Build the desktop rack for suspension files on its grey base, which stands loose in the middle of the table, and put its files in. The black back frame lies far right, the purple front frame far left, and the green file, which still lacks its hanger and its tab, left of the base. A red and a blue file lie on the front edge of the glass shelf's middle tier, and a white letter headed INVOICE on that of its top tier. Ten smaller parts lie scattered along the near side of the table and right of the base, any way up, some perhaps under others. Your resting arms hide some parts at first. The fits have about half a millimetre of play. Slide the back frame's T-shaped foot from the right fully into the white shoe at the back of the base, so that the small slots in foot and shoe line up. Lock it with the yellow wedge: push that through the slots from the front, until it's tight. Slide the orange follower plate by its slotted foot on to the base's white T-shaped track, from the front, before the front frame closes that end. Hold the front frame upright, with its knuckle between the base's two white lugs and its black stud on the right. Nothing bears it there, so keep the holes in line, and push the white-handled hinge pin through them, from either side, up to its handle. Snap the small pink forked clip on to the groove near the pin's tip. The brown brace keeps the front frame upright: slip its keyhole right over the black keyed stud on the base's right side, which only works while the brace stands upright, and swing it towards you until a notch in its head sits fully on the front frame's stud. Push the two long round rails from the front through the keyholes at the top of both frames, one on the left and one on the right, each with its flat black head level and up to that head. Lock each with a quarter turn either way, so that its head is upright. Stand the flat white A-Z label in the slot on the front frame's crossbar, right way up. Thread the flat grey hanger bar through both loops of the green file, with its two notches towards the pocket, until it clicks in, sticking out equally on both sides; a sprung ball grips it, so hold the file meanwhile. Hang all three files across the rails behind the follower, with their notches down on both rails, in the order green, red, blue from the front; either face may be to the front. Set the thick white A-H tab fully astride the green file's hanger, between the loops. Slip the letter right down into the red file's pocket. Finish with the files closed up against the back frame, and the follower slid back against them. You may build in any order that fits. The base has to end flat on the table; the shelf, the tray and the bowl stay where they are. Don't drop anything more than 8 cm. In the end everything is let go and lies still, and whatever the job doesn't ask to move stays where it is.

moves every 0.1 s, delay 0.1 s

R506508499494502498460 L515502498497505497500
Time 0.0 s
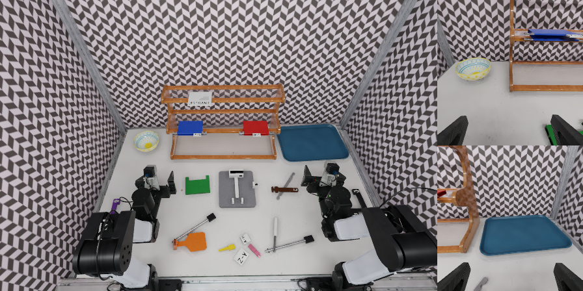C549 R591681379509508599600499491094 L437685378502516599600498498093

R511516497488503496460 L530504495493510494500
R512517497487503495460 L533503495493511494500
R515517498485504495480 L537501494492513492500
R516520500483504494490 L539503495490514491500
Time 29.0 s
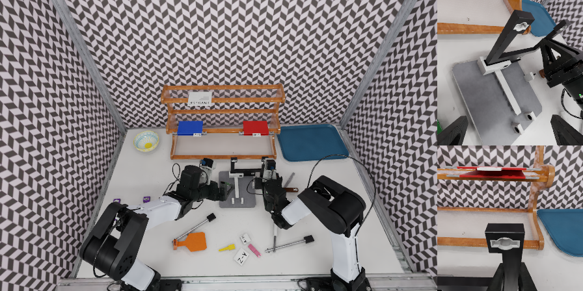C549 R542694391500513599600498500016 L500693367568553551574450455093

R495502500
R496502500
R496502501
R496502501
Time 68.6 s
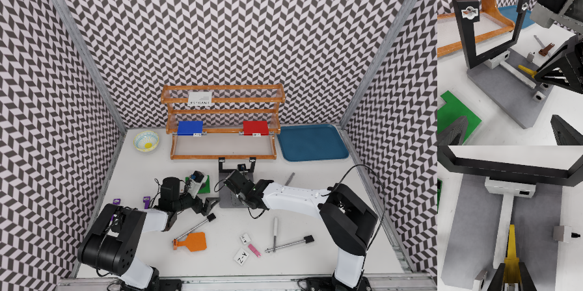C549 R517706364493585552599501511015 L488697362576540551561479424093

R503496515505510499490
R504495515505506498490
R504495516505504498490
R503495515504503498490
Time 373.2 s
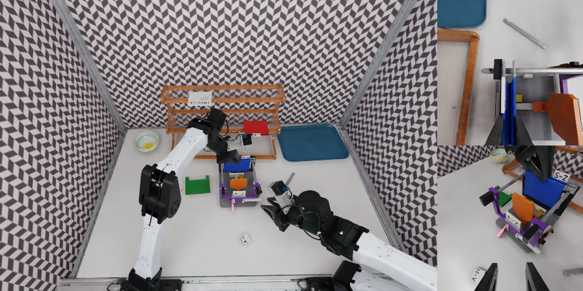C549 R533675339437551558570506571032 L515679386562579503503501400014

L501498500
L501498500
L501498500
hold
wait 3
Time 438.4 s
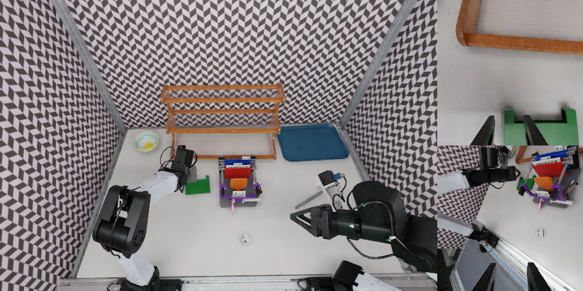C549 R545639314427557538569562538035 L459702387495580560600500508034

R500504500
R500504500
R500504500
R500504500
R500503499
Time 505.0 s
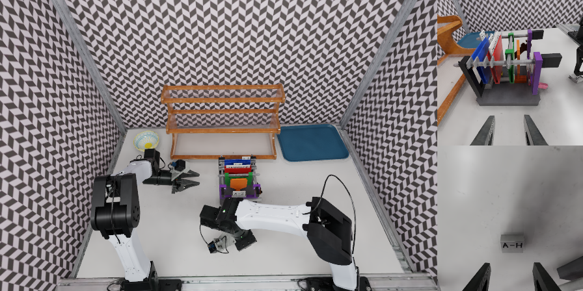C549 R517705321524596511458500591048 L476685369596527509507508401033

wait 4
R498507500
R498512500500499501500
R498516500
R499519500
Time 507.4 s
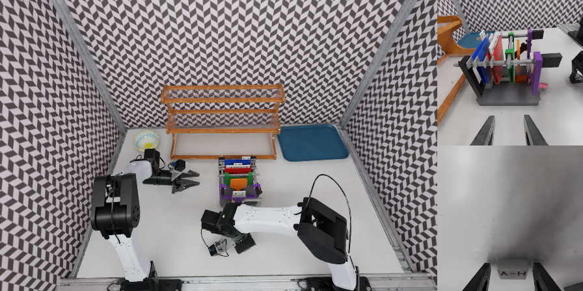C549 R517713321523597511458499591048 L476685369596527509507508401033

hold
hold
hold
R500500500500500500460
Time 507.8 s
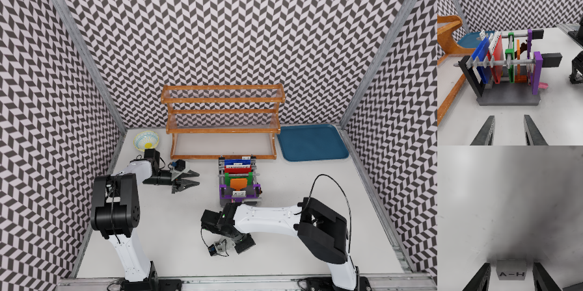C549 R517714321523597512458499591048 L476685369596527509507508401033

R501500500500500500460
R501500500500500500472
R501500500500500500472
R501500500500500500472
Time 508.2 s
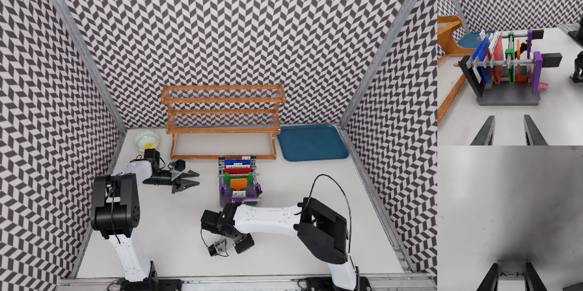C549 R517714321523597512457499591029 L476685369596527509507508401033

R500495500
R500490500
R500480500
R500470500
R497470502504503504490
R494472503507506508490
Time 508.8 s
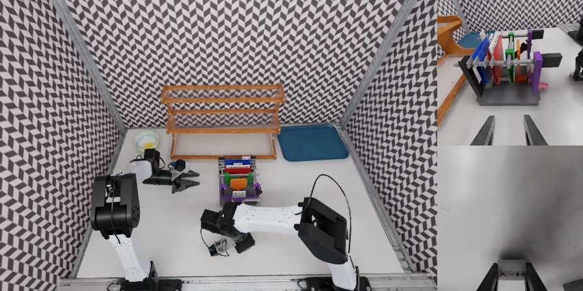C549 R518712321525596511457500590029 L476685369596527509507509401033

R493474504511509512490
R491477506514512515490
R489478509516515518490
R487477511517517520490
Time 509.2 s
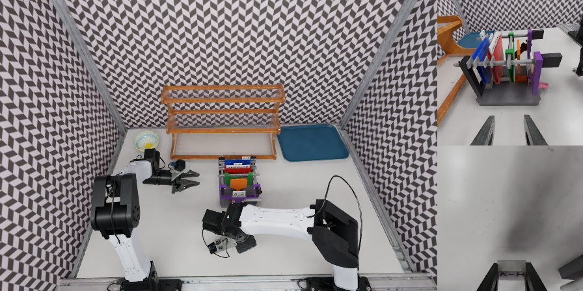C549 R517707321519597518463490592029 L476685369596527509507509401033

R487475513518518521490
R488474513518519522490
R489473514518520522490
R490473515518521523490
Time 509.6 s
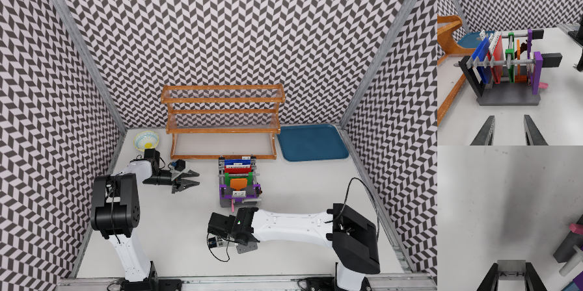C549 R517703323508595530479472594029 L476685369596527509507509401033

R490472516518521523490
R490472517517521524490
R489470518517521525490
R489469519517521526490
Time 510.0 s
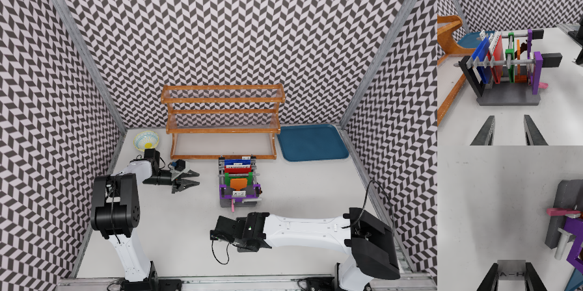C549 R517699325500590543500457590029 L476685369596527509507509401033

R489469520517521526490
R489468521516521527490
R489467522516521527490
R490466523516521528490
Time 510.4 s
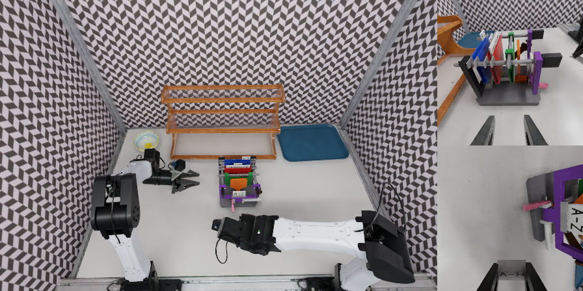C549 R517695329493583555523448582029 L476685369596527509507509401033

R490465524516521529490
R491464525516521529490
R491463526516521530490
R491462527516521531490
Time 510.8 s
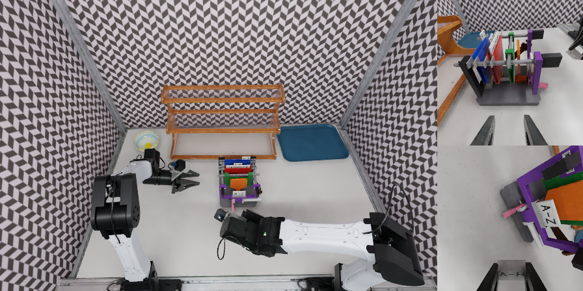C549 R516690333489574566546445570029 L476685369596527509507509401033

R493462528516521531490
R493460529515521532490
R494459530515521533490
R495458532515521533490
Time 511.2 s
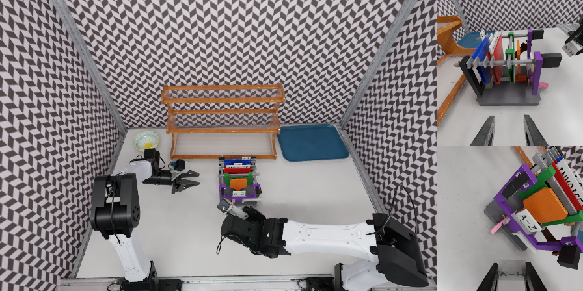C549 R514685338485564575566450556029 L476685369596527509507509401033

R496458532516520533490
R496457532516519533490
R497457533515519534490
R497456533515519534490
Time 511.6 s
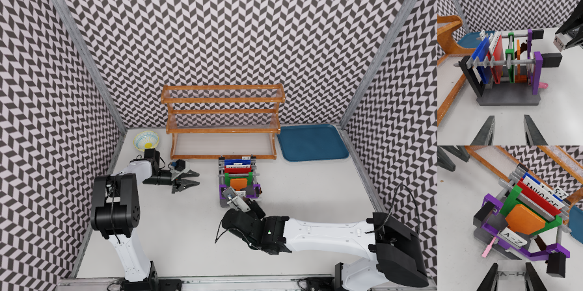C549 R513680345485553584583461539029 L476685369596527509507509401033

R498457535515519534490
R499460535515518533490
R501466535514517530490
R502471535512516528490
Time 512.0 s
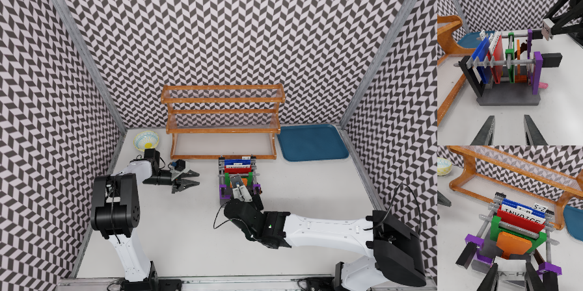C549 R513673354487540591595479523029 L476685369596527509507509401033

R500471534512515528490
R498468534513513529490
R498473532511511523490
R500478530509509518490
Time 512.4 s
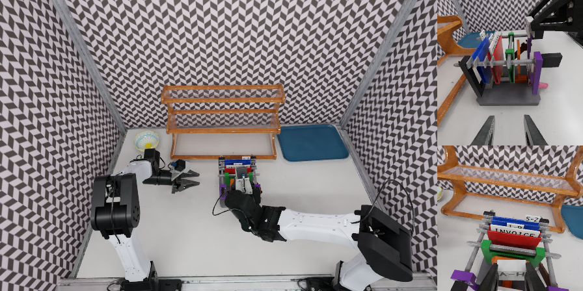C549 R513671362491532594599494511029 L476685369596527509507509401033

R501481526506508514490
R500482523505507512490
R499482520505506511490
R498482516505504510490
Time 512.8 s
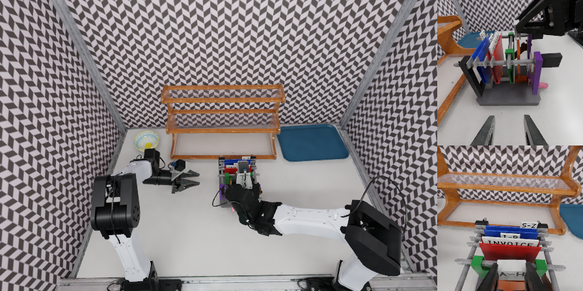C549 R514673368495530595600498505029 L476685369596527509507509401033

R498484512505504510490
R497485510505503510490
R497485509505503510490
R497488509505503510490
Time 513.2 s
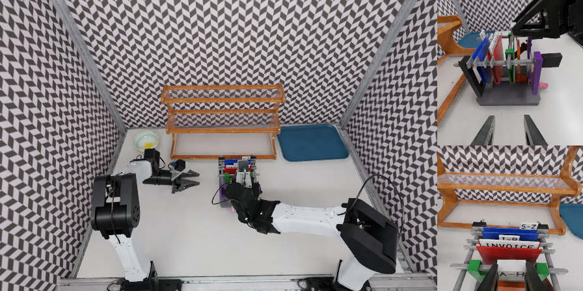C549 R515674369496530595600498504029 L476685369596527509507509401033

R498490509505503510490
R498491508505503509490
R499490508505503509490
R501488507504503508490
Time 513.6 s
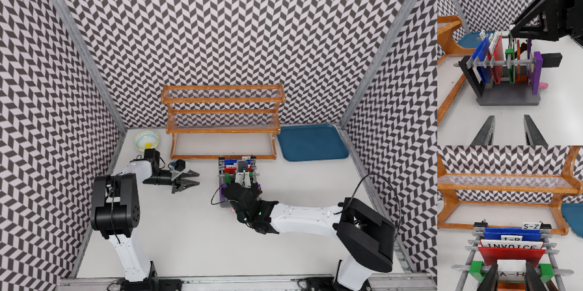C549 R514674369496530595600500504029 L476685369596527509507509401033

R501487507504503508490
R501487507504503508490
R501487507504503508490
R501488506504502507490
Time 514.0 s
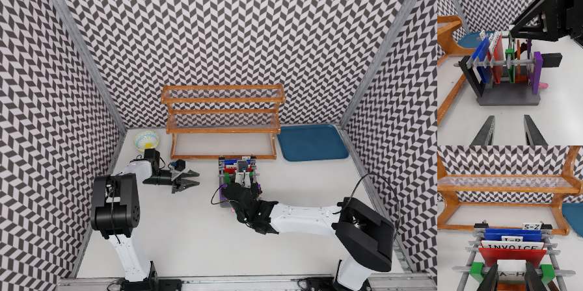C549 R514674370496529596600502504029 L476685369596527509507509401033

R501491504503502505490
R500493502502501503490
R500496501
R500497500
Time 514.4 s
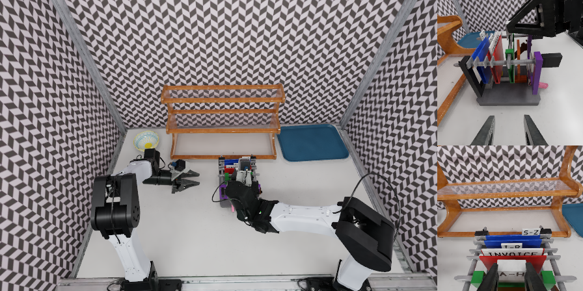C549 R514672371496526596600507502029 L476685369596527509507509401033

R500498500
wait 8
R500501500
R499503499
R499505498
R499507498501500500490
R500507498
R501508499
